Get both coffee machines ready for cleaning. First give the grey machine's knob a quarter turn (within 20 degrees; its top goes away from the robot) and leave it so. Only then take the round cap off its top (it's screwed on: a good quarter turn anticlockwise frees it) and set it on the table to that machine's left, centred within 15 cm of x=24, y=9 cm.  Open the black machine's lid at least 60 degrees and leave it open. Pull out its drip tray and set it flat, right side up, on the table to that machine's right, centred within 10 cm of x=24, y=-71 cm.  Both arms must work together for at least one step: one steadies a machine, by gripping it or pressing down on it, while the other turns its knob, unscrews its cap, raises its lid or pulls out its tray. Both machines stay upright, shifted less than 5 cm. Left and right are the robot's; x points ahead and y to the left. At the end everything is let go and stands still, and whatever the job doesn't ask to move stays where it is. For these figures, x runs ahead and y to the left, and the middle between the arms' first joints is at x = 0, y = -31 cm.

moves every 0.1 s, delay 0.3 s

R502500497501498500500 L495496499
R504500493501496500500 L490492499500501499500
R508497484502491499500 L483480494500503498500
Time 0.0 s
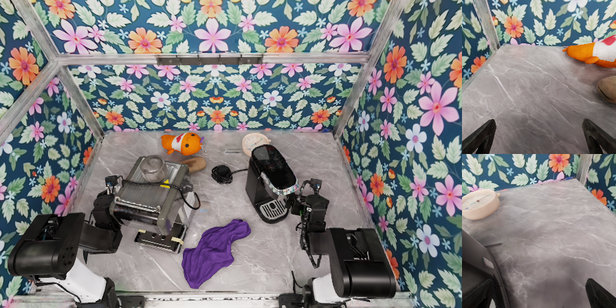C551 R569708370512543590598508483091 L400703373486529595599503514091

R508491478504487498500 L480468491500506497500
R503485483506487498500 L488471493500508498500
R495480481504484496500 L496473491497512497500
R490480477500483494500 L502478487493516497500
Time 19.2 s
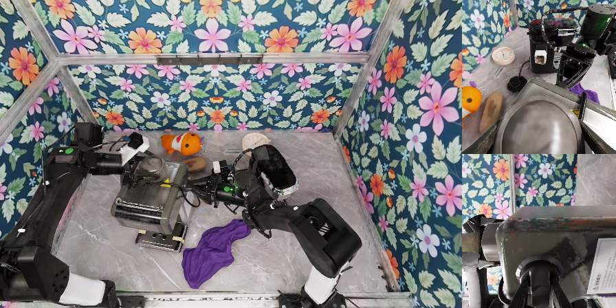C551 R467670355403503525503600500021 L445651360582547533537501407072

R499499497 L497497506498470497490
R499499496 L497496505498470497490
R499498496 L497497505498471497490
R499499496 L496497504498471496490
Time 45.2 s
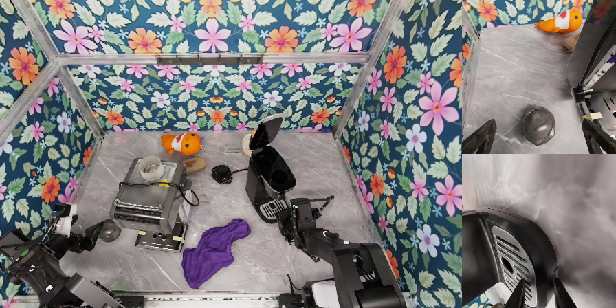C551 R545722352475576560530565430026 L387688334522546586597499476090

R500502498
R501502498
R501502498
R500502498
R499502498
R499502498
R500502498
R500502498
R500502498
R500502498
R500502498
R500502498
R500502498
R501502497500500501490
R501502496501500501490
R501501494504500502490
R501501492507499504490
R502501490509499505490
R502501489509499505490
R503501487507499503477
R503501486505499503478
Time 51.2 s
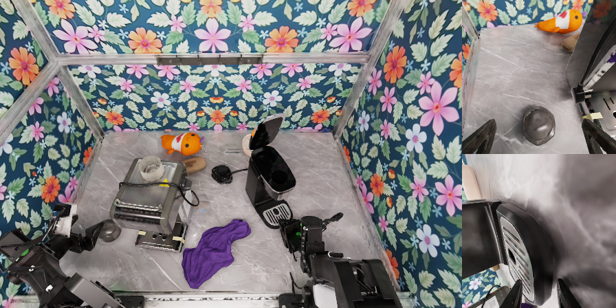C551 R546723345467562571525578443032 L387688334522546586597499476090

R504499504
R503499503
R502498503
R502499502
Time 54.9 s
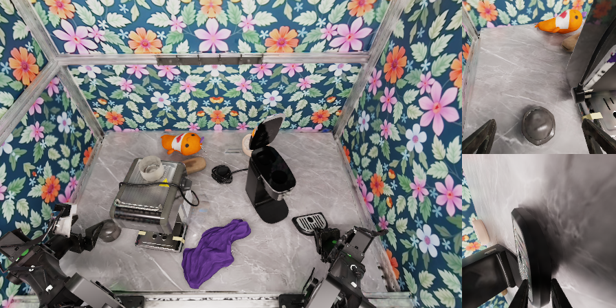C551 R579719336486567573510574434020 L387688334522546586597499476090

R509496498504495499490
R506499500504494499490
R504501501504495500490
R504502502504496500490
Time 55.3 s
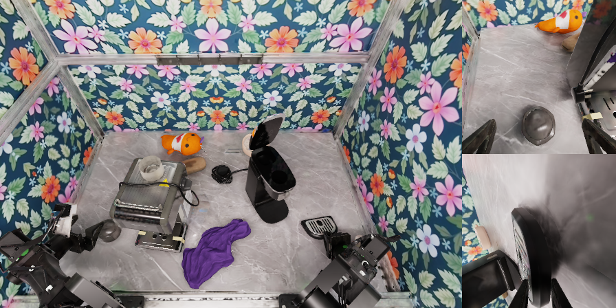C551 R584719333486566573510575434020 L387688334522546586597499476090

R504503502503497500490
R503505501502498500490
R503508501
R502508500
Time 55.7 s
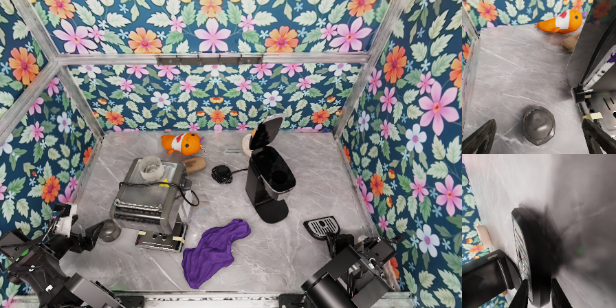C551 R586720333484564575512577437020 L387688334522546586597499476090

R500508499
R498508498
R498508498
R497508497
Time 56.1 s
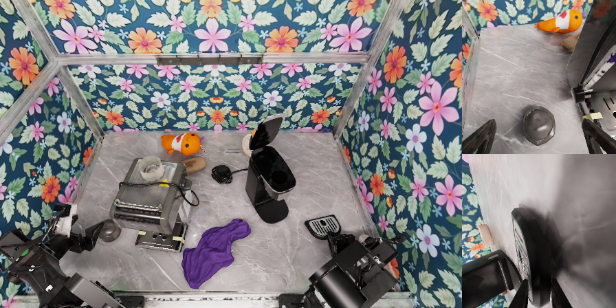C551 R587720334483562576514578439020 L387688334522546586597499476090

R496508496497500502490
R496507496497500502490
R496507496497500502490
R495507496497500502490
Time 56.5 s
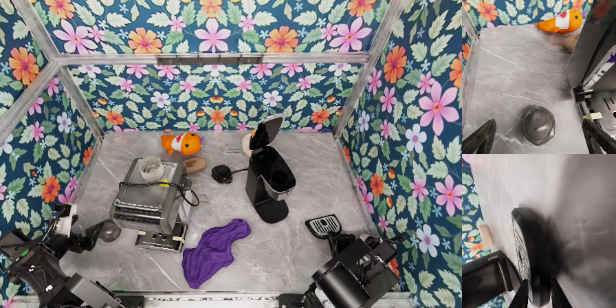C551 R588721334484562577514579440020 L387688334522546586597499476090

R495507496498500502490
R495507496497500502490
R495506496497500502490
R496506496497500502490
R496506496497500502490
R497505496
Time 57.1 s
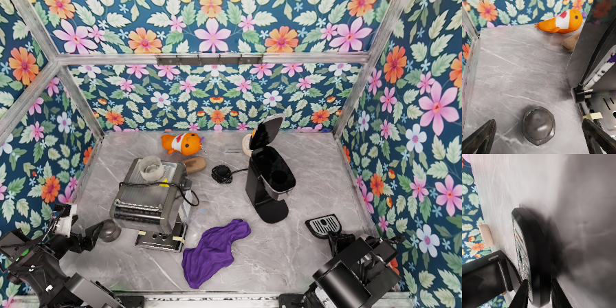C551 R588721335483562577514579440020 L387688334522546586597499476090

R497505496
R497505496497501501490
R497505496
R497505496
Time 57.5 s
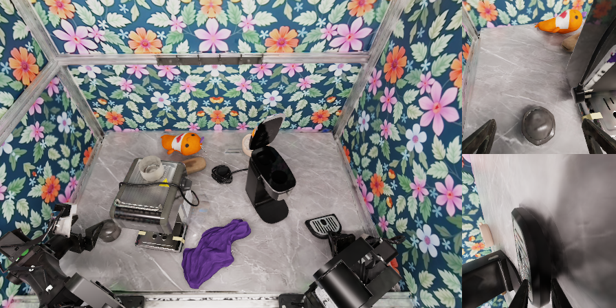C551 R588721335483561577515579440020 L387688334522546586597499476090

R498505496
R497505496
R498505496
R498505496
R498505496
R498504495
R498504495
R498503494498501501514
R497503493498500501505
R498501491498500501514
R503491498503499499507
R505488496503499499507
R506487492
R506477492502499498500
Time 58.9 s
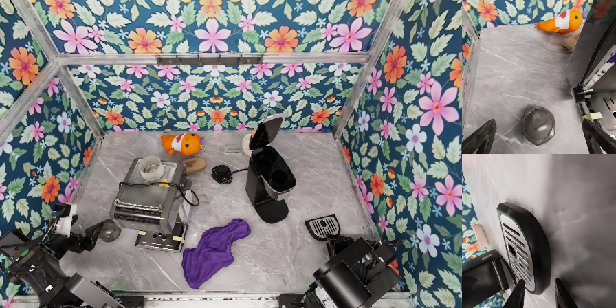C551 R586723332482564575512577437033 L387688334522546586597499476090

R507466495504499497500
R508454499506498495500
R511444504509497494500
R512445507511496493500
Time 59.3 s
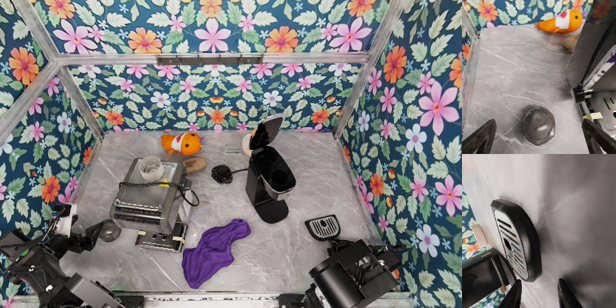C551 R585722326481568570507572431034 L387688334522546586597499476090

R510451508511496494500
R507463509511497495500
R508470512512497494500
R511473514512498493500
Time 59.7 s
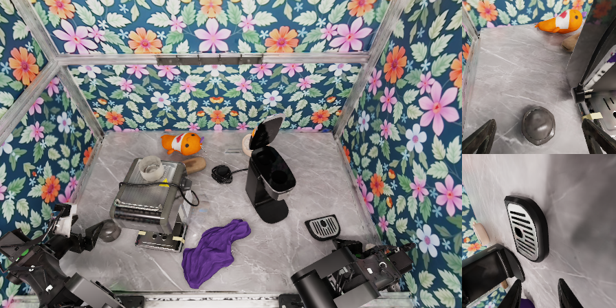C551 R586712323481570569508571430034 L387688334522546586597499476090

R515473516513498491500
R517473517513499490500
R519473517514499489500
R517475516513499491500
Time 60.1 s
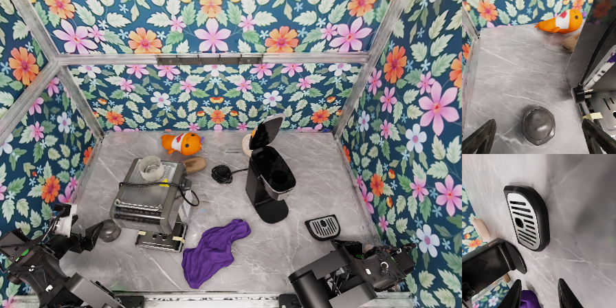C551 R584711322477570567505570429034 L387688334522546586597499476090

R511481514511499494500
R505487510509499498500
R501492506506499500500
R499496504504499501500
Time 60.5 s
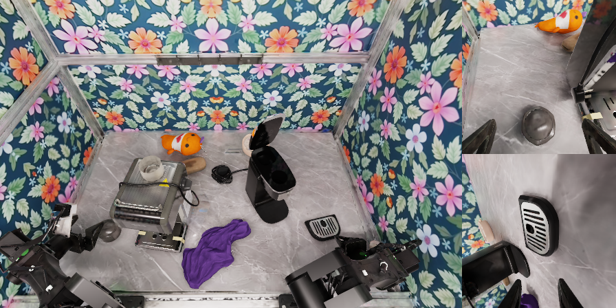C551 R588707324482568571511573433034 L387688334522546586597499476090

R499498501
hold
hold
hold
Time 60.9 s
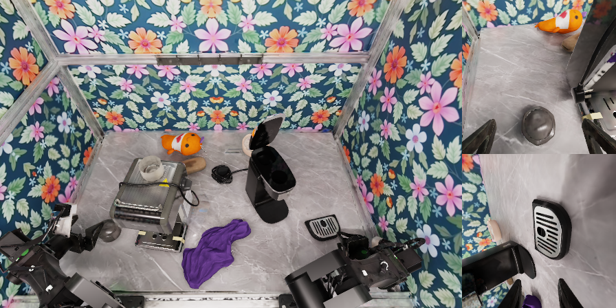C551 R589705326482563575513577438034 L387688334522546586597499476090

R499502499
hold
hold
hold
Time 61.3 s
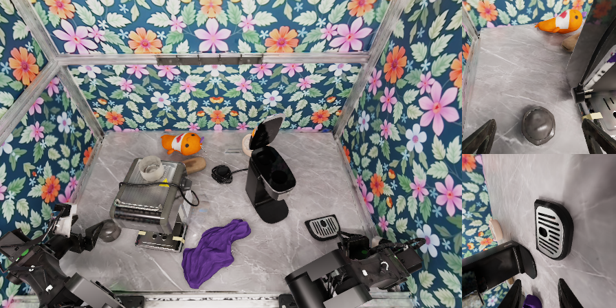C551 R589705326483563576513578439034 L387688334522546586597499476090

hold
hold
hold
hold
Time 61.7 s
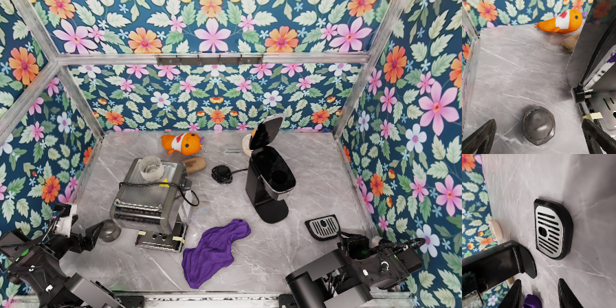C551 R588705326482563576513578438034 L387688334522546586597499476090

hold
hold
hold
hold
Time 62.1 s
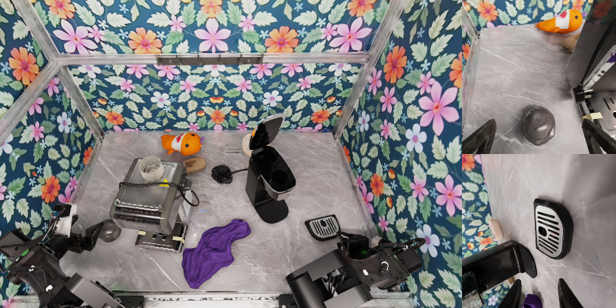C551 R588705326482563576513578438034 L387688334522546586597499476090

hold
hold
hold
hold
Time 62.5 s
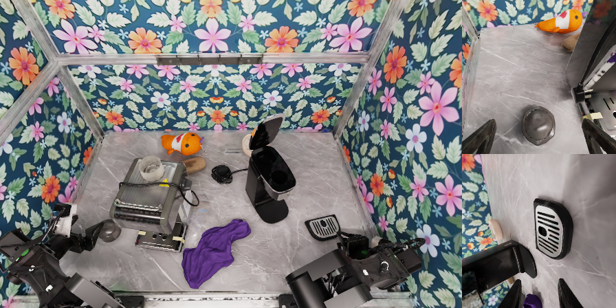C551 R588705326482563576513578438035 L387688334522546586597499476090

done
